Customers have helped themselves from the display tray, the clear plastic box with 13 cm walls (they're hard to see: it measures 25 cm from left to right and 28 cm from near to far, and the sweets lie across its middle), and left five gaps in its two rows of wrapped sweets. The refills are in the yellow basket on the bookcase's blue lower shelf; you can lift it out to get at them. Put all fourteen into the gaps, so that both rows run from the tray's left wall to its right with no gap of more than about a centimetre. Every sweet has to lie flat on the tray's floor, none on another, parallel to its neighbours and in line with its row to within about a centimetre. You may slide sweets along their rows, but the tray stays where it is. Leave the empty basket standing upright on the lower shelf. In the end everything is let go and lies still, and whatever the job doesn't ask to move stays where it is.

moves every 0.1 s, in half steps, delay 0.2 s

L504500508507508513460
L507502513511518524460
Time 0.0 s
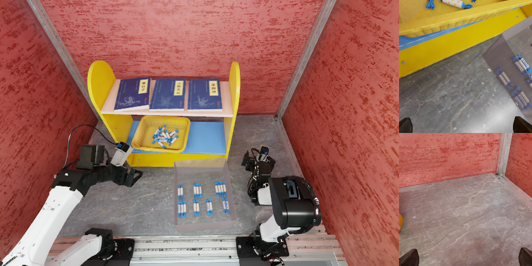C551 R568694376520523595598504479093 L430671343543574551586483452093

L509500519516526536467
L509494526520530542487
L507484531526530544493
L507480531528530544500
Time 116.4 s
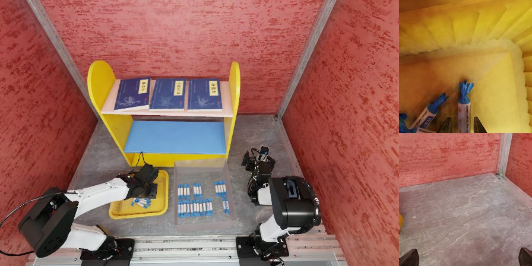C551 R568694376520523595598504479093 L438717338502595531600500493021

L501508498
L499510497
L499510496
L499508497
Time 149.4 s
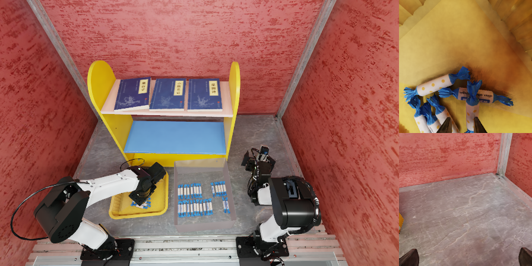C551 R568694376520523595598504479093 L430715332473595515556503583021

L502528515505504504500
L502526515505504504500
L502518513505504504500
L505506518506504502500
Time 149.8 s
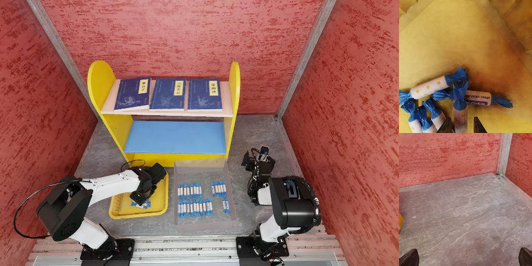C551 R568694376520523595598504479093 L430717332473595515556503583021

L503506516506504502500
L502504515506504502500
L502506515506504502500
L500504513503504503500
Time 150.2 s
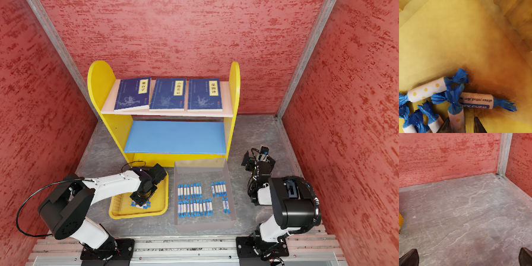C551 R568694376520523595598504479093 L431718333473595516556502583021

L500504508
L499502504
hold
hold
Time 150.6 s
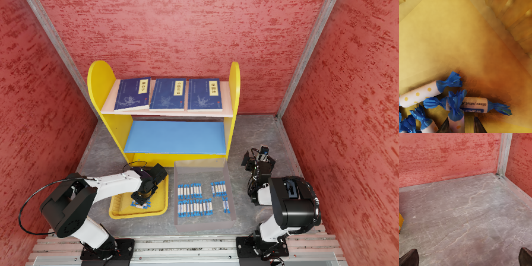C551 R568694376520523595598504479093 L431719334472594517557502582021

hold
hold
L500498500500500500487
L500498500500500500487
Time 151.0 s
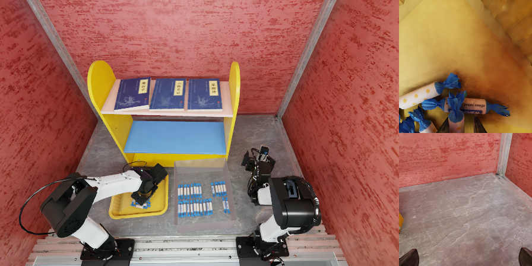C551 R568694376520523595598504479093 L431719334472594518557502582021

L500498500500500500494
hold
hold
hold
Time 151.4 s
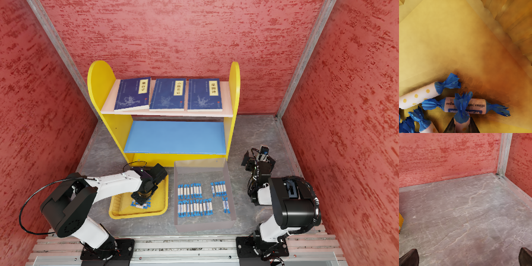C551 R568694376520523595598504479093 L431719334472594518557502582011

L502496501503500499500
L502494501
L503476503511500493500
L503458503517500486500
L506442502514514488500
L506436495506530495500
L510440487497542503500
L518440483492550506500
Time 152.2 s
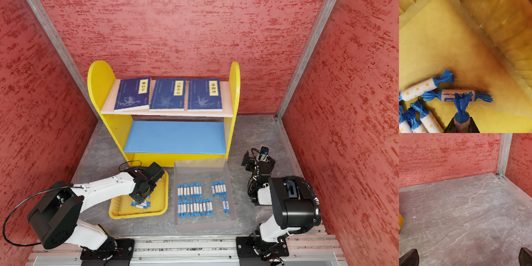C551 R568694376520523595598504479093 L432712335478594526559492580011

L528434484492552504500
L535432482492554504500
L536436478491554503500
L536438473491554503500
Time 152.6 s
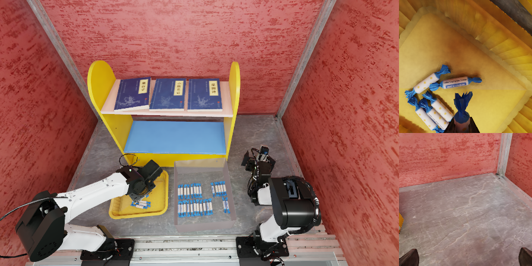C551 R568694376520523595598504479093 L433703334481594529576495565011

L534438471489554503500
L536436471491554501500
L537434474491554501500
L536436473491556501500
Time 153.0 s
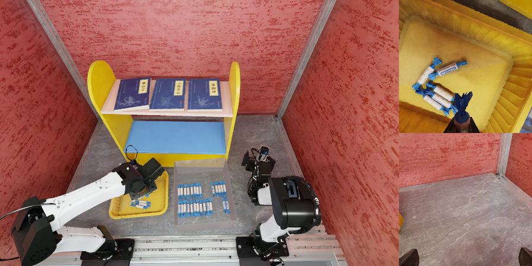C551 R568694376520523595598504479093 L438694332486594531590499544011

L526454479492540500500
L516474482492526498500
L510488487495512496500
L511492491497508495500
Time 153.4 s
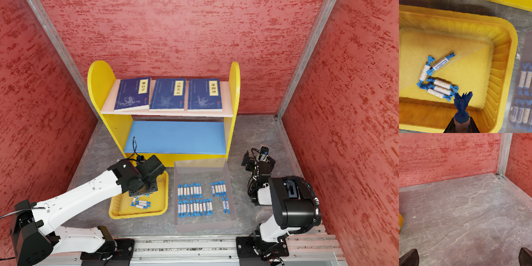C551 R568694376520523595598504479093 L443686330491595531597502522011

L514490494498506493500
L514490496499504491500
L513490498500502492500
L511492499502502494500
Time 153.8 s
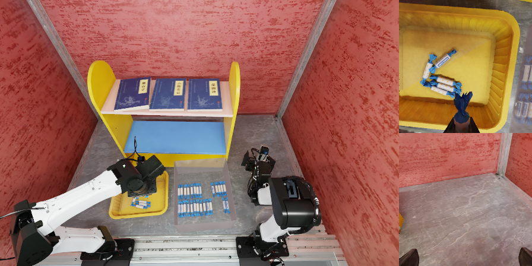C551 R568694376520523595598504479093 L442686329491595529598504519011

L506496500
L504498501
hold
hold
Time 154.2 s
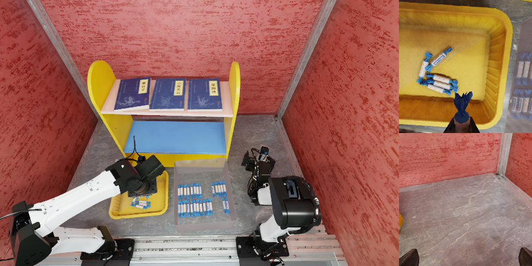C551 R568694376520523595598504479093 L444685328493595529598502517011

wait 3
L529488509
L556478515
L575472521502500501500
L576486519501498504500
L568496517500498508500
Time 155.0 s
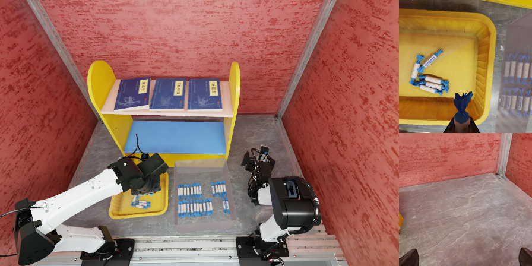C551 R568694376520523595598504479093 L450681330497595531599498515011

L566502518501496509500
L569506521501496509500
L569512521503496509500
L571514522503496509500
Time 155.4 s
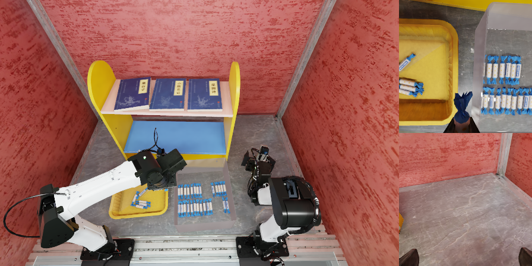C551 R568694376520523595598504479093 L465678333499595532599497513011

L568524523503496509500
L568530523503496509500
L564538524503496509500
L562550522503498509500
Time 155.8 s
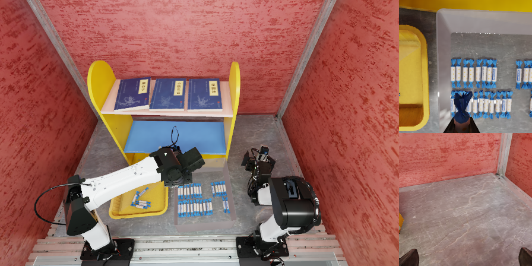C551 R568694376520523595598504479093 L479679336500594533599496511011

L560558521503498509500
L560564523504498508500
L560572523506498506500
L557576524507498504500
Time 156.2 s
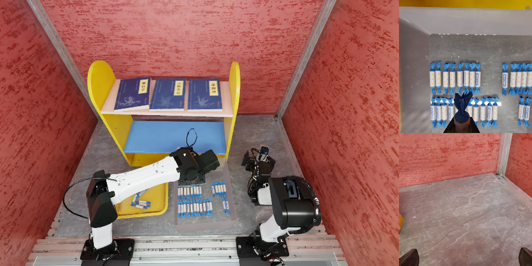C551 R568694376520523595598504479093 L491685339498594533599499510011

L554580523507498504500
L555582524507498504500
L554580523508498502500
L548576521508498502500
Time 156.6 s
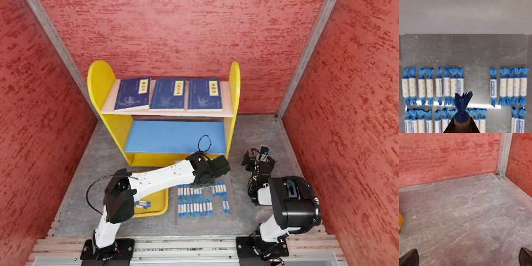C551 R568694376520523595598504479093 L500695341498594534600499509011

L534562517508498502500
L522556515507498504500
L510552514505498504500
L507550513505498504500
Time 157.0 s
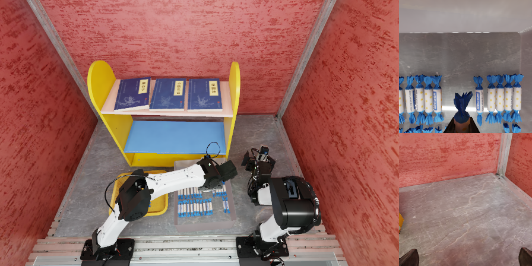C551 R568694376520523595598504479093 L507705343498593536600499508011

L501550509505496506500
L496552507504496508500
L491556503501496509500
L489556503501498511500
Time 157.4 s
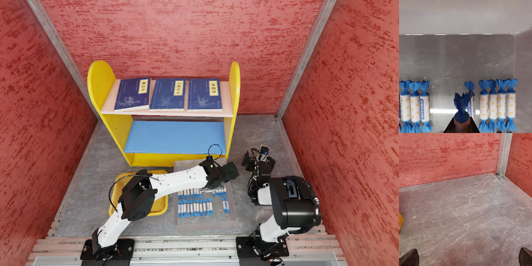C551 R568694376520523595598504479093 L510707344500593537600497508011

L487556502501498511500
L485556502501498511500
L484552499501498511500
L484546499500498513500
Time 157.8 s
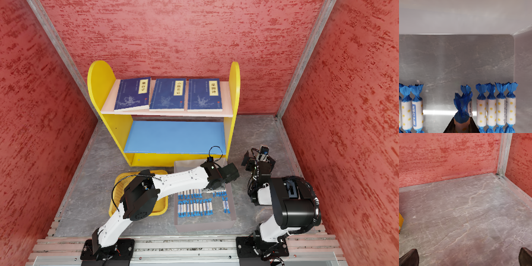C551 R568694376520523595598504479093 L511710344501593538600496508011

L484540499500498513500
L484538499500498513500
L483534501501498511500
L485532502501498509500
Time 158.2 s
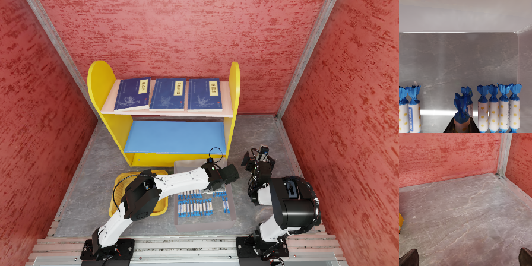C551 R568694376520523595598504479093 L511712344500593538600496508011

L485528500501498509500
L486522498500498506500
L492512500
L496504499
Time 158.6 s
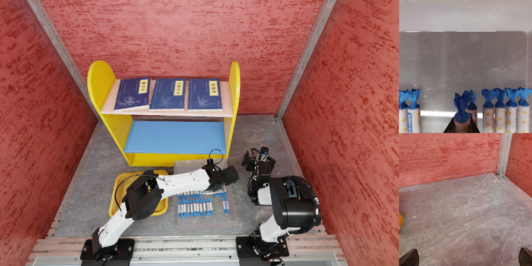C551 R568694376520523595598504479093 L510715345498592538600499508011

hold
hold
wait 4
L500494500500500500510
L502488501501500498510
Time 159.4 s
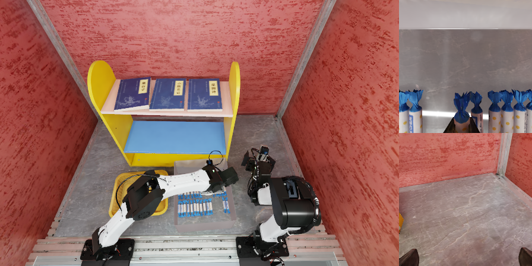C551 R568694376520523595598504479093 L509716344496592538600500509011

L502472501502500494507
L502454501503500490500
L484418499502510492500
L466378500500520492500
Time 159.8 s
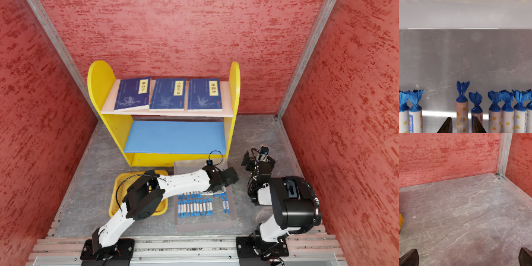C551 R568694376520523595598504479093 L509717344496592538600500509020

L438348497500528492500
L413342496498534493500
L391360493494538498500
L386378490493540502500
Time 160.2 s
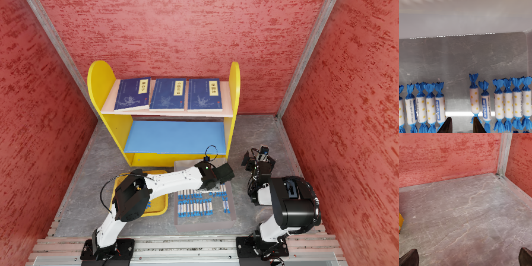C551 R568694376520523595598504479093 L503704343500592539600499502020

L398410485491540503500
L408432480491538503500
L414448480491536503500
L439462481493530502500
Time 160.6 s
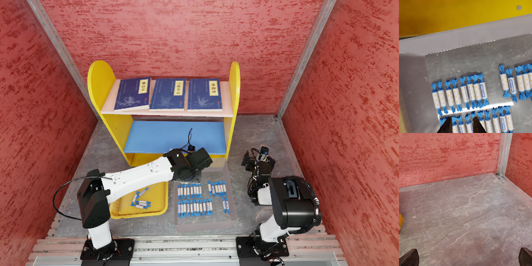C551 R568694376520523595598504479093 L485686344505593537599500488020

L438470483494528498500
L434476484495528496500
L417480485495530496500
L440474492498526493500
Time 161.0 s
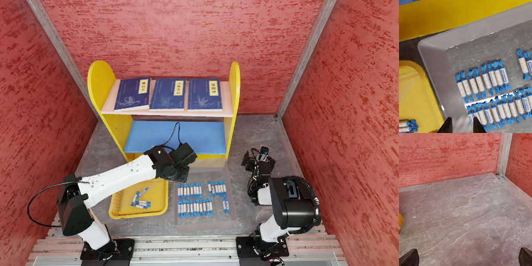C551 R568694376520523595598504479093 L473683342506594533597503476020

L447482490500528492500
L447496490498530493500
L431510487497530495500
L451500495500526492500
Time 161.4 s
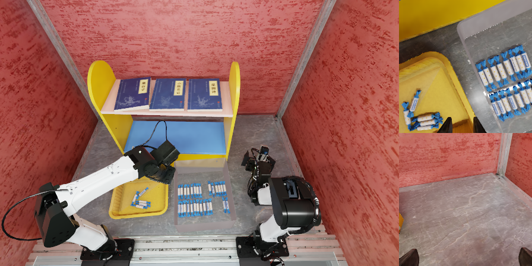C551 R568694376520523595598504479093 L461683340507595530594503467020

L459506496503528490500
L463514499504530489500
L448528498503530490500
L464516501503528490500
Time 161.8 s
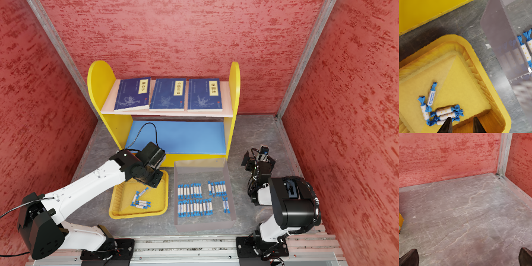C551 R568694376520523595598504479093 L449687339508596526591503459020

L470516503505530489500
L469520505506532487500
L460528502505530489500
L469520505507528490500
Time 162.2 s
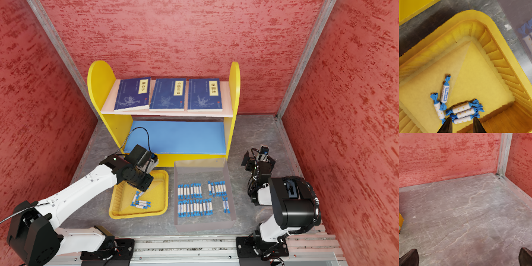C551 R568694376520523595598504479093 L438694337509597522587503452020

L487516508510526488500
L496514511510524488500
L500512513510520488500
L502508513510516488500
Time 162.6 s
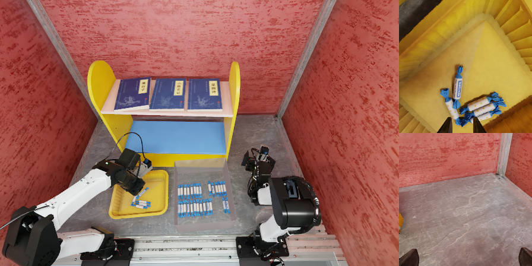C551 R568694376520523595598504479093 L430701336511598519583502445020

L506506514510512488500
L507504513510512488500
L507502513507510490500
L507500513507510490500
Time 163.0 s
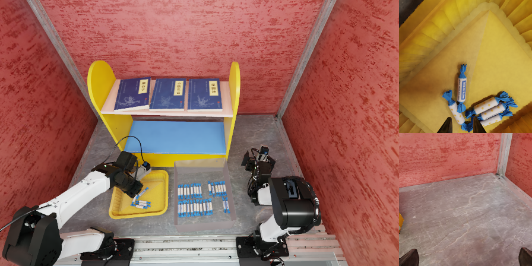C551 R568694376520523595598504479093 L428705336512597519580502441020

L507502513507508490500
L507504511507508490500
L510500509505506489500
L513492510505506489500
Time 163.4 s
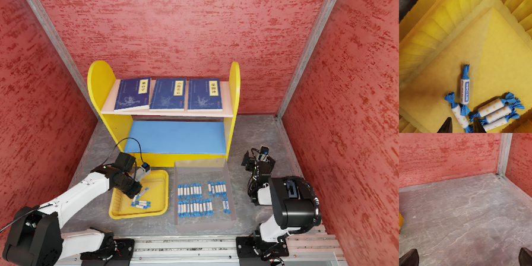C551 R568694376520523595598504479093 L426707336513597520579502439020

L513490510505506489500
L513490510505506491500
L513490510505504491500
L512490510504504493500
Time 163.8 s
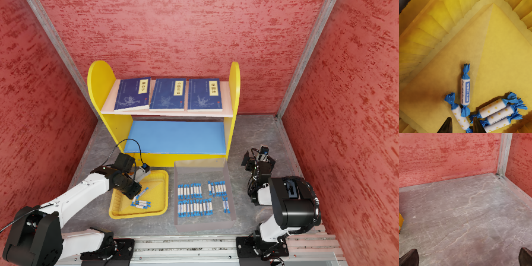C551 R568694376520523595598504479093 L426707336514597520579502438020

L508492507504502495500
L505492506
L503494505
L501494504
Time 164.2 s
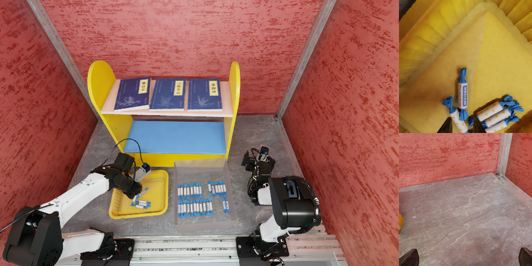C551 R568694376520523595598504479093 L428707336517596520578500437020

L501494504
L501494504
L501494504
L501494504
L501494504
L499496502
hold
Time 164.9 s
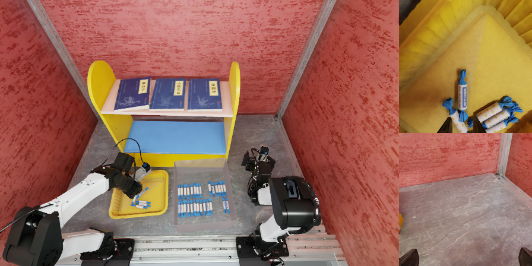C551 R568694376520523595598504479093 L428707337517596521577500437020

hold
hold
hold
L500522500497500503500
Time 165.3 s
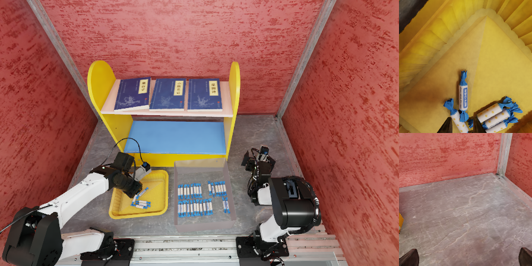C551 R568694376520523595598504479093 L428706337518596522577500437020

L500538500494502505500
L500550500492502506500
L497546495492500506500
L497546491494500505500
L497542491
L497544489495500503500
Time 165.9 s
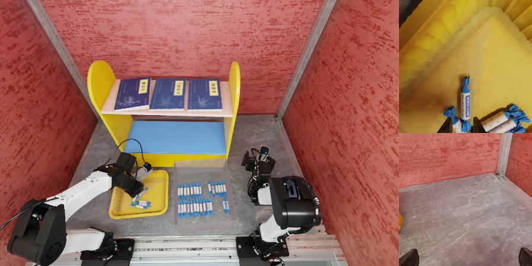C551 R568694376520523595598504479093 L428710338517596520577500437020

L497538489494500505500
L497536489494500505500
L497536489495500503500
L496540486495500503500
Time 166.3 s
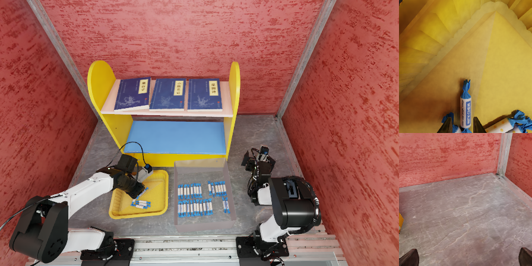C551 R568694376520523595598504479093 L428713339516596521577501437020

L496540486493500502500
L496534486495500503500
L497528489495500503500
L496524486495500503500
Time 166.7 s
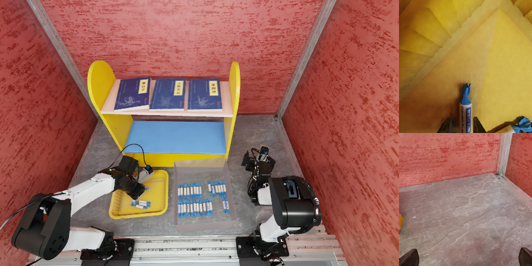C551 R568694376520523595598504479093 L428716339516596521577501436020

L496522486492500504500
L495522484492500504500
L495522482492500504500
L497518484493500502500
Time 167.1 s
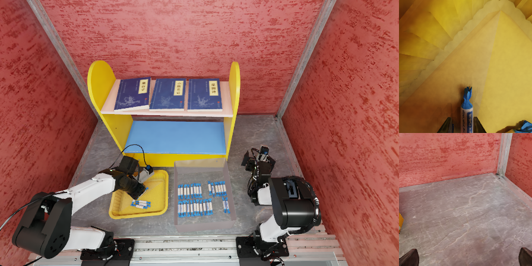C551 R568694376520523595598504479093 L428716339516596521577501436020

L497510491
L499504497
hold
hold
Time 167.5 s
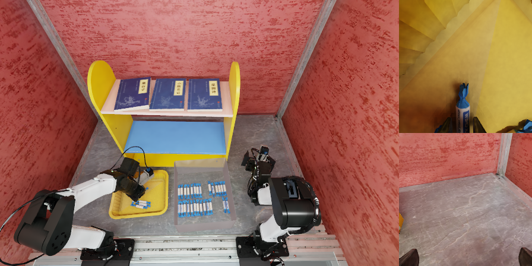C551 R568694376520523595598504479093 L428719337515597518577500436020

hold
L500500500500500500488
L501500498500500500488
L501500498500500500493
hold
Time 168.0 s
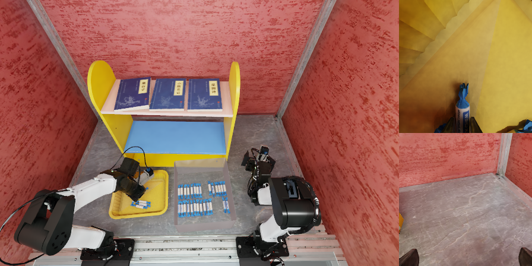C551 R568694376520523595598504479093 L428719337515597518577500436013

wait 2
L500498500
L499496502502500501500
L501478503511500497500
L501460504521500494500
L505440504518486495500
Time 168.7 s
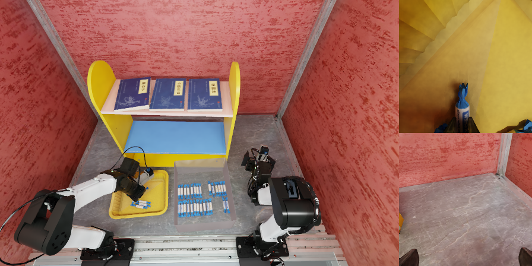C551 R568694376520523595598504479093 L428719337515597518577500436011

L509428505514470496500
L514430494503458499500
L518428491499450497500
L521426488499446497500
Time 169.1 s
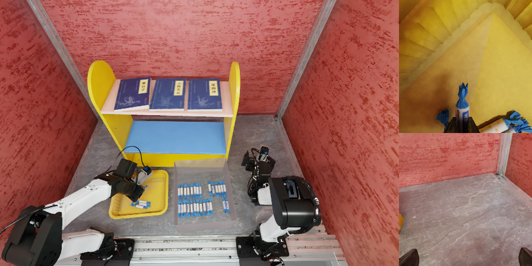C551 R568694376520523595598504479093 L429712337516595527581503441011

L521426481498442499500
L519428479496440499500
L517428478498438499500
L515430478498436499500
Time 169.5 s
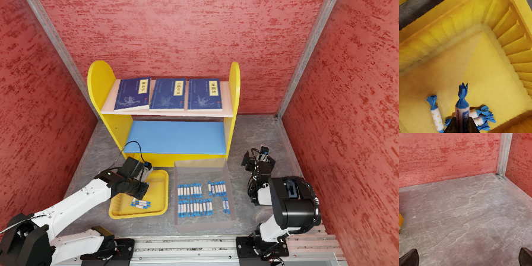C551 R568694376520523595598504479093 L435702334512595529591501459011

L513430477497436501500
L513430477497436501500
L512434476497436503500
L500456481497452503500
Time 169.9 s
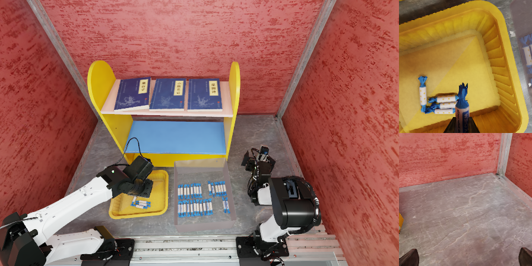C551 R568694376520523595598504479093 L441691331506595531599499484011

L487474490498466506500
L478490495498480506500
L482490498500488506500
L489488503501494504500
